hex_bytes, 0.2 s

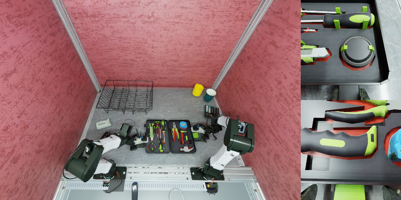R 338 872 358, -64 77 0, 0 0 100, 85. L -42 867 285, 75 66 0, 0 0 -100, 24. Camera 898, 1 78 62, 100 -1 0

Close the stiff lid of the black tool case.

8008008008008008002309297FD74780377A7FEFFF
